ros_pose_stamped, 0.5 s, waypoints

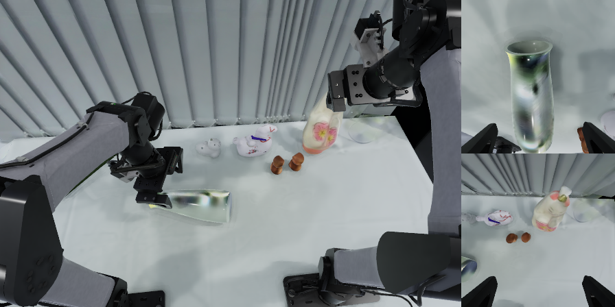R 278 -275 304, 48 -1 -88, 0 -100 1, 92. L 243 104 91, -4 -28 -96, 96 -28 4, 92. Camera -90 -1 688, 57 -6 -82, -10 -99 0
right_pose: {position: {x: 0.2785, y: -0.2746, z: 0.3037}, orientation: {x: 0.969, y: 0.002, z: 0.246, w: 0.005}}
right_gripper: {position: 0.0920}
left_pose: {position: {x: 0.2427, y: 0.1043, z: 0.0909}, orientation: {x: 0.794, y: 0.592, z: -0.099, w: 0.099}}
left_gripper: {position: 0.0920}

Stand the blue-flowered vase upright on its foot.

left_pose: {position: {x: 0.2349, y: 0.1046, z: 0.0894}, orientation: {x: 0.792, y: 0.594, z: -0.111, w: 0.089}}
